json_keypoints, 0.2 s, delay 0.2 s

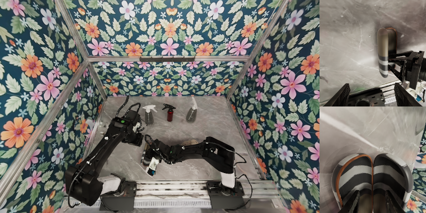R 179 151 39, 15 70 -70, 14 69 71, 36. L 214 214 176, 11 -10 -99, -27 -96 7, 66. Camera -113 69 903, 64 0 -77, -1 -100 0
{"right": {"points": [160.3, 67.8, 122.9, 174.7, 132.0, 18.7, 182.5, 170.7, 58.8]}, "left": {"points": [201.2, 225.4, 294.6, 202.9, 172.0, 178.8, 225.9, 255.1, 173.1]}}

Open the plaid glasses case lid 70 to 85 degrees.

{"right": {"points": [156.6, 58.7, 118.9, 170.5, 123.1, 15.9, 177.3, 156.2, 48.2]}, "left": {"points": [204.1, 228.2, 299.1, 212.4, 181.8, 180.6, 231.2, 266.2, 180.4]}}
